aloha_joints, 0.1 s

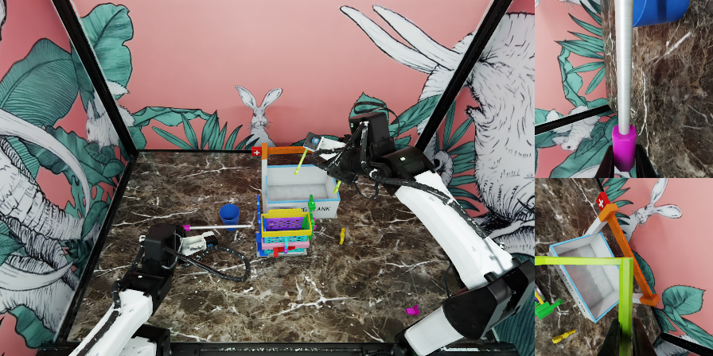R joints 26 90 98 -47 2 -48, 397 -118 338, 71 30 -63, 70 -41 58, 10. L joints -10 48 20 -1 -12 84, 297 283 147, 87 5 -49, -49 -2 -87, 16. Camera -136 48 887, 64 -1 -76, 0 -100 1
[-0.174, 0.844, 0.347, -0.015, -0.214, 1.465, 0.18, 0.451, 1.564, 1.709, -0.826, 0.041, -0.829, 0.11]

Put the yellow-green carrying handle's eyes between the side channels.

[-0.174, 0.844, 0.347, -0.015, -0.214, 1.465, 0.02, 0.515, 1.473, 1.690, -0.730, 0.080, -0.927, 0.00]
